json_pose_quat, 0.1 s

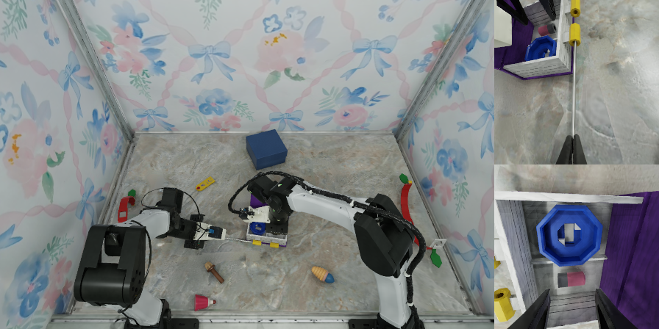R 294 -17 45, 13 0 -99, 98 -13 13, 44. L 259 170 40, 11 -73 -68, -94 15 -31, 3. Camera -119 70 881, 62 0 -78, 0 -100 0
{"right": {"position": [0.294, -0.017, 0.045], "rotation": [0.045, 0.750, 0.658, 0.050], "gripper": 0.044}, "left": {"position": [0.259, 0.170, 0.040], "rotation": [0.189, 0.548, -0.734, 0.354], "gripper": 0.003}}

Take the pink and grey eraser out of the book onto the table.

{"right": {"position": [0.296, -0.019, 0.023], "rotation": [0.045, 0.752, 0.656, 0.036], "gripper": 0.045}, "left": {"rotation": [0.190, 0.548, -0.733, 0.353], "gripper": 0.000}}
